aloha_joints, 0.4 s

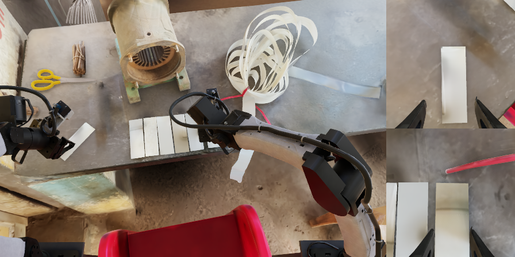R joints 48 129 93 -31 20 36, 384 -56 24, 49 6 -87, 13 -99 1, 41. L joints 7 93 49 -27 20 41, 336 382 48, 36 -29 -89, -61 -79 1, 59. Camera -1 8 866, 41 -1 -91, -1 -100 0
[0.115, 1.626, 0.861, -0.467, 0.345, 0.713, 0.64, 0.834, 2.255, 1.619, -0.538, 0.346, 0.635, 0.44]

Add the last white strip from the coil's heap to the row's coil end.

[0.112, 1.624, 0.859, -0.461, 0.341, 0.710, 0.66, 0.835, 2.240, 1.618, -0.533, 0.352, 0.636, 0.39]
